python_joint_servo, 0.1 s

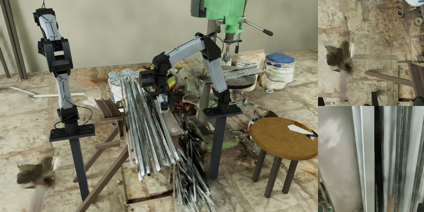R joints 96 112 90 -69 0 -80, -35 -36 28, 0 -1 -100, 8 100 -1, 92. L joints 13 76 99 -84 7 10, 272 441 252, 49 -1 -87, 1 -100 2, 92. Camera -1092 251 686, 84 -22 -50, -25 -97 0
right.servo_j([1.667, 1.948, 1.576, -1.203, -0.003, -1.394])
right.gripper.move(0.092)
left.servo_j([0.225, 1.331, 1.720, -1.469, 0.122, 0.181])
left.gripper.move(0.092)

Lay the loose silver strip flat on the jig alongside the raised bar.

right.servo_j([1.669, 1.958, 1.575, -1.201, 0.001, -1.391])
right.gripper.move(0.078)
